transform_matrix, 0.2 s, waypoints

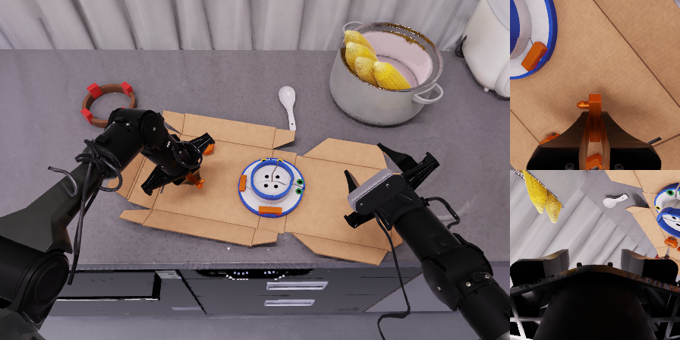R 313 -207 198, 93 25 -29, -37 72 -59, 65. L 373 118 65, 14 -23 -96, -56 78 -27, 10. Camera -8 -2 711, 52 -2 -85, -3 -100 0
right matrix: -0.058 -0.375 0.925 0.313 -0.649 0.719 0.250 -0.207 -0.759 -0.586 -0.285 0.198; gripper: 0.065
left matrix: -0.817 -0.559 0.143 0.373 -0.576 0.783 -0.234 0.118 0.019 -0.274 -0.962 0.065; gripper: 0.010

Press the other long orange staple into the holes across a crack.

right matrix: 0.292 -0.394 0.872 0.311 -0.779 0.431 0.456 -0.122 -0.555 -0.812 -0.181 0.199
left matrix: -0.576 -0.800 0.170 0.368 -0.757 0.443 -0.480 0.095 0.308 -0.405 -0.861 0.098; gripper: 0.000
